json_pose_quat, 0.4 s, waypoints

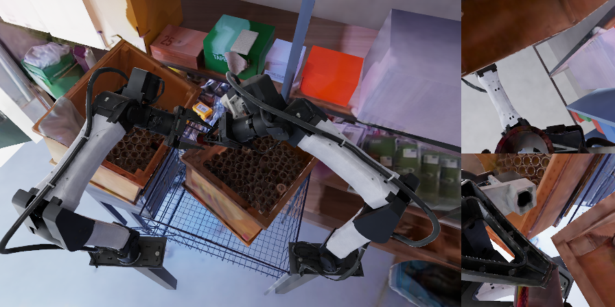R 217 55 1164, 13 77 -62, 23 -63 -74, 28. L 228 76 1159, 1 -89 -46, 85 -24 48, 54. Camera -179 0 1715, 54 1 -84, 4 -100 1
{"right": {"position": [0.217, 0.055, 1.164], "rotation": [0.422, -0.896, -0.078, -0.111], "gripper": 0.028}, "left": {"position": [0.228, 0.076, 1.159], "rotation": [0.456, 0.748, 0.414, -0.247], "gripper": 0.054}}

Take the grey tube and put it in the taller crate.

{"right": {"rotation": [0.422, -0.896, -0.079, -0.111], "gripper": 0.000}, "left": {"position": [0.227, 0.078, 1.149], "rotation": [0.448, 0.745, 0.427, -0.247], "gripper": 0.055}}
